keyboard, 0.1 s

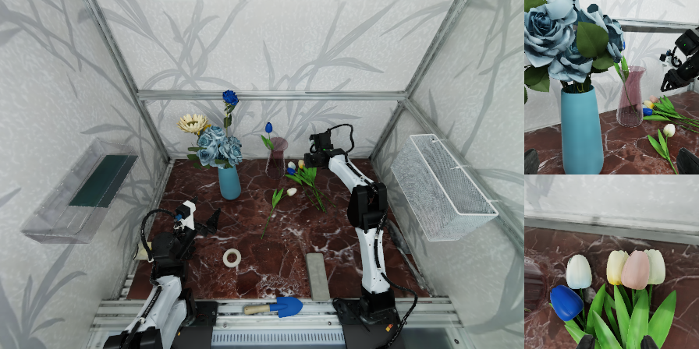R 234 762 720, -14 77 62, 99 6 14, 29. L -190 641 392, 45 -11 89, 89 0 -45, 95. Camera 882, 0 77 64, 100 0 0

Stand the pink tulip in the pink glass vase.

R> d2 f2 w1 x1
